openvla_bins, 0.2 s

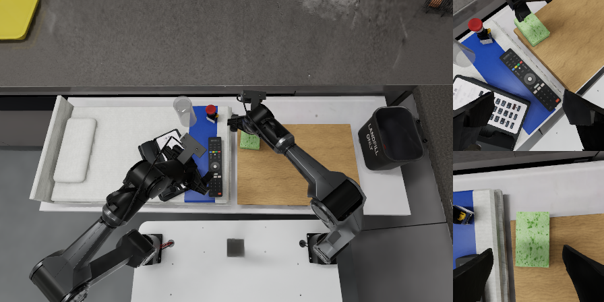R 82 -84 844, 1 -2 100, 100 6 -1, 87. L -78 39 723, 38 -12 92, 74 63 -23, 85. Camera 933, -4 -33 -94

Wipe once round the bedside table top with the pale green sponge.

127 128 130 127 129 130 229 128 128 128 127 128 128 221
